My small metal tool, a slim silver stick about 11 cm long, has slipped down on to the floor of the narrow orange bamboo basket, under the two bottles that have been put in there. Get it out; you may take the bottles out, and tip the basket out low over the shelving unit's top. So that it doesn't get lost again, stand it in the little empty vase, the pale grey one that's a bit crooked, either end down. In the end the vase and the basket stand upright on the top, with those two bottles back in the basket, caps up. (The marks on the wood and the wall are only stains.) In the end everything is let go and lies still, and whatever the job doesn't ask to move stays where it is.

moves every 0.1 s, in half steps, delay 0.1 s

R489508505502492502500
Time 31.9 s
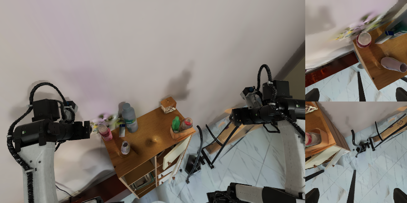C551 R595641339496586550600500507094 L416642327496588548600499508094

R479516509505482503500
R465526516511470504500
R449524521518458506500
R440522527524450507500
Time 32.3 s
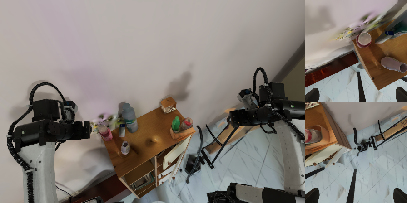C551 R593646339492587548599502513094 L416642327496588548600499508094

R435518532526446507500
R436518534528444508494
R434516535528444508494
R435516532528444508495
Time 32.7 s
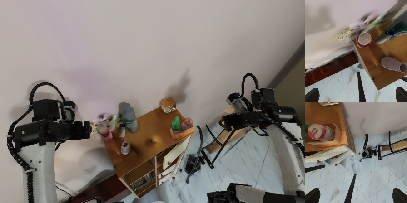C551 R585653343477584550594504535091 L416642327496588548600499508094

R433514533530444508500
R433516533531444510500
R433518531529444510500
R431518531529442510500
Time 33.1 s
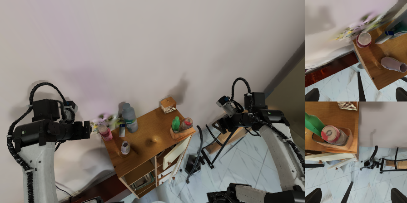C551 R577659347463578550582503557088 L416642327496588548600499508094

R431522531527442511500
R431526531525442511494
R433526529525444511494
R436522524525446511495
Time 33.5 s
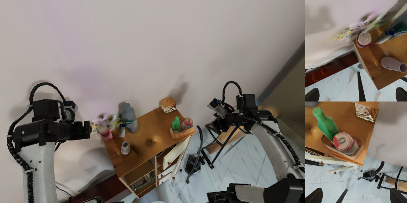C551 R569665352448572545566500575084 L416642327496588548600499508094

R441516519523452511500
R448512515521458510500
R461504508516468509500
R466504505514472507500
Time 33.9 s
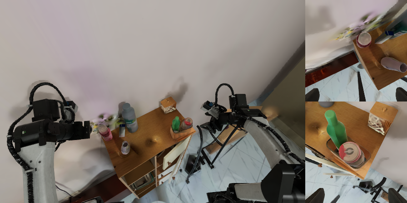C551 R563670355437567539550495587081 L416642327496588548600499508094

R468504503510476508500
R468508503508476508500
R469510501506478507500
R471508500506478507500
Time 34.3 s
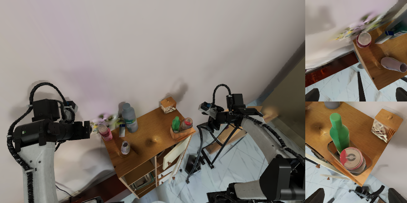C551 R560671357433565537542492591081 L416642327496588548600499508094

R471506500506478507500
R471504500506480507500
R477498499506484507500
R481490498506488507500
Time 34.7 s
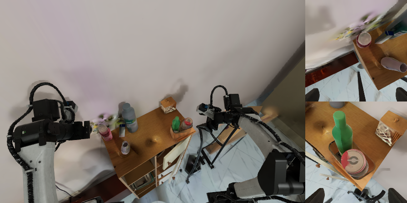C551 R558674358431564533536491593081 L416642327496588548600499508094

R485488497504490507500
R485490495504492507500
R485490497502492508500
R487492497501494506500
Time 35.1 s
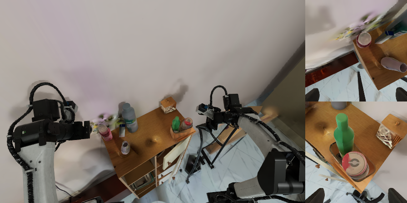C551 R557673358429563532533490594081 L416642327496588548600499508094

R491496498
R496496499
hold
hold
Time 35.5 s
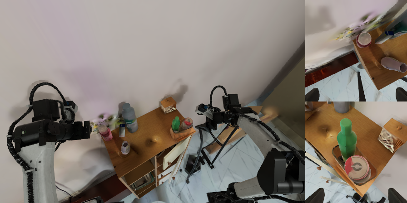C551 R555673357427561531531490594081 L416642327496588548600499508094

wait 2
R491506506
R481514508
R467528515
R462540521502504500500
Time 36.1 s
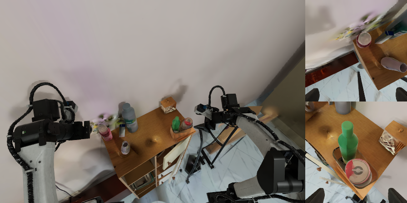C551 R553673358426560529529489595081 L416642327496588548600499508094

R458552523
R460560525500508498500
R478544523500510498500
R496528519502510498500
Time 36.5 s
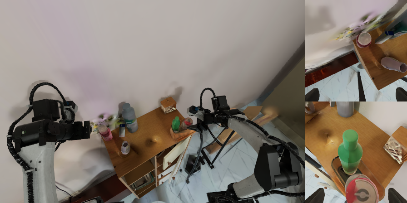C551 R544679360424559527526489596081 L416642327496588548600499508094

R509514514502512498500
R510512510499510496500
R511516506497510497500
R511516502497508495500
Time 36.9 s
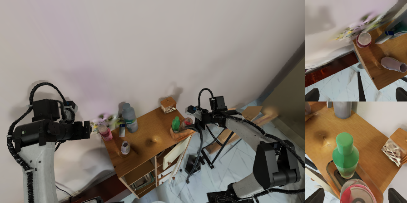C551 R543680362424558530528488595081 L416642327496588548600499508094

R510514500497506497460
R508508500499504496460
R504504501500504498460
R504502499500502498460
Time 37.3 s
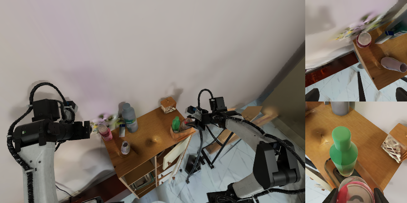C551 R544681362426560531530488595045 L416642327496588548600499508094

R504502499500502498460
R504502499500500498460
R503502497
R505476495 L526506507504506499500
R506450490 L554512513506512499500
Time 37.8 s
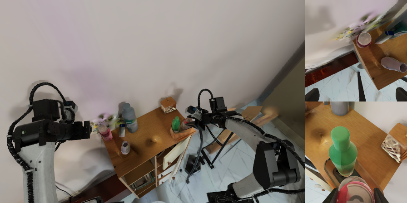C551 R544681362426560531531489595045 L417642327497588548600499508094

R507422486 L578518520510516498494
R505396485 L581512525516516497494
R503376487507498505490 L578508530518512496500
R502400489507498505490 L547498527516504497500
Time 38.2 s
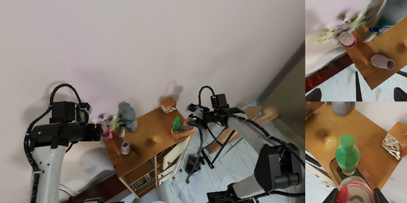C551 R545675360428563530532491594045 L430647328504587548600498495089

R502406489507498505490 L550498530518504496500
R501406487 L556502531518506496500
R499390488503498505490 L575508533518512496500
R500404492507498505490 L555500527516508497500
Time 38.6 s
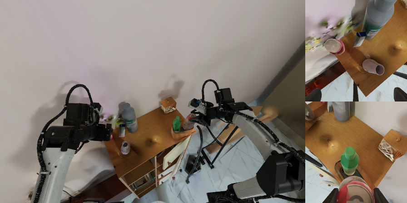C551 R546664359429563531532491594045 L440649331509585552599497488089

R487426515503504505490 L551498530518506496492
R475450536497512505490 L558500532520506496492
R465454563495520503490 L575506533519512494500
R467464554497516505490 L555498529517508494500
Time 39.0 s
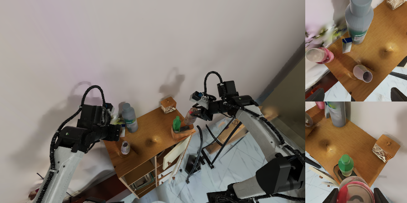C551 R546655362430563534537490593045 L451652334515583554598496479082

R468474558495518505490 L554496531517506494500
R468476568495522505490 L563500535517508494500
R459472587495526505490 L579510536517512494500
R465472567499520506490 L560510532513508495500
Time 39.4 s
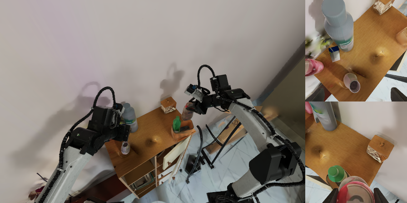C551 R542654371435566537546495589045 L461653336521579557596496471082

R467476566499522506490 L559508536513506495492
R467476573499524506490 L566504539515508495492
R458472591499528506490 L580508540517512494500
R465476567499520506490 L562508532513508495500
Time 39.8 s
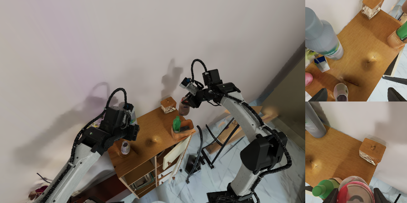C551 R538655381441568542556498583045 L472656339527576559593496464074

R475504546499516504490 L562508532513508493500
R482530532499510504490 L567504537517510492500
R479548535501508506490 L584510537517512492500
R476540532503504505490 L566510531513510495500
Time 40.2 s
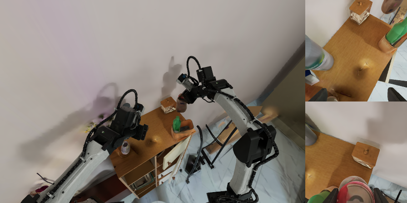C551 R536658387445570546564500577045 L483659342532574560590496456074

R476548530506502507490 L566508531515510495492
R475546528510500508490 L569504534517510492492
R477556527512498508490 L584508537517514492500
R477530525514498509490 L568508528513512495500
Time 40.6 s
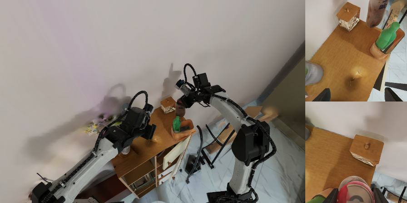C551 R536671388447573544566502575045 L493661345538570560587496450067

R475516528516496509490 L568504530515514495500
R476512530517496511490 L575496533519516492500
R475520526516496509490 L587496534521518491500
R478518521512496508490 L574494529517516492500
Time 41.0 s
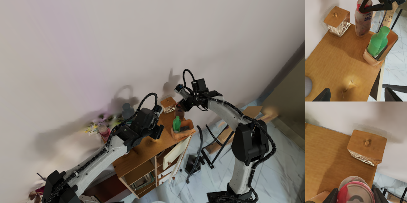C551 R536678389447572545566501575045 L503666348542569559583497444067

R478512521512496508490 L568482528517514492492
R476504524512496508490 L560470530518512490492
R478502521512496508490 L561468528518512490500
R480502519510496508490 L556478523516512490500
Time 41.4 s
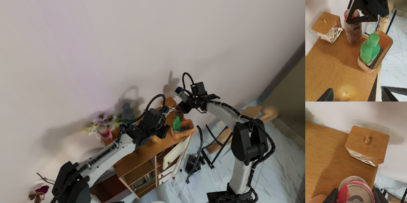C551 R535683390447571546566501575045 L511669350546566559580498440059

R479500515508496507490 L547482520513510493500
R479498515508496507490 L541480518513510493500
R480502512506496507490 L539478518513508493500
R480504512506496507490 L538478516513508493500
